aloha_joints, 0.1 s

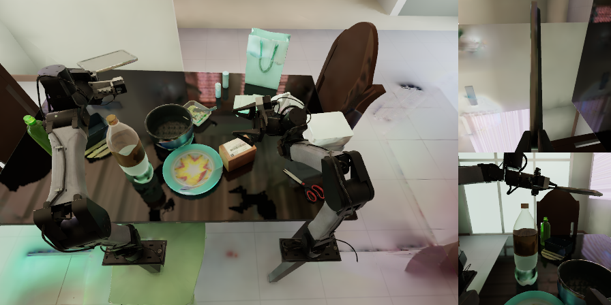R joints 17 95 55 61 -70 20, 331 -44 316, 4 99 14, 100 -4 -1, 92. L joints 17 78 86 -18 14 92, 430 398 421, 98 4 -18, -18 0 -98, 8. Camera -193 4 897, 57 -3 -82, -2 -100 2
[0.289, 1.361, 1.497, -0.310, 0.246, 1.614, 0.08, 0.288, 1.657, 0.963, 1.067, -1.225, 0.348, 1.00]

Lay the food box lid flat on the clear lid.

[0.216, 1.298, 1.525, -0.373, 0.265, 1.598, 0.00, 0.288, 1.657, 0.963, 1.067, -1.225, 0.348, 0.99]
